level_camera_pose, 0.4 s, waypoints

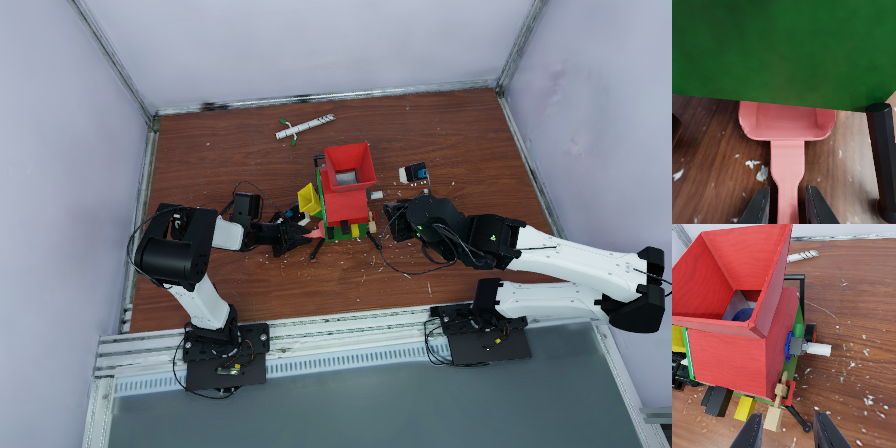R 109 706 407, -42 54 73, 91 21 36, 28. L -101 920 442, 81 54 22, 26 0 -97, 20. Camera 936, -2 89 46, 100 2 0
R527676352458554573591521536028 L475730360581554522526500403020

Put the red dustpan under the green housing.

L475730360581554522526500403034
